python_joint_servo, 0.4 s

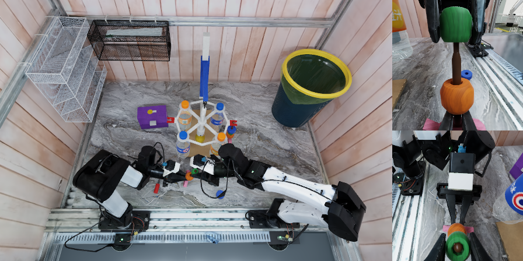R joints 55 67 38 -5 -23 -17, 146 16 162, 12 85 -52, 99 -13 2, 25. L joints -25 95 13 51 73 29, 151 54 80, -17 -97 -15, -99 17 2, 8. Camera -130 20 947, 50 -1 -86, -1 -100 1
right.servo_j([0.958, 1.169, 0.658, -0.095, -0.402, -0.288])
right.gripper.move(0.025)
left.servo_j([-0.434, 1.661, 0.229, 0.888, 1.268, 0.503])
left.gripper.move(0.008)

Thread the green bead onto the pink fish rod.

right.servo_j([0.970, 1.231, 0.616, 0.015, -0.398, -0.281])
right.gripper.move(0.021)
left.servo_j([-0.432, 1.661, 0.229, 0.887, 1.267, 0.503])
left.gripper.move(0.000)
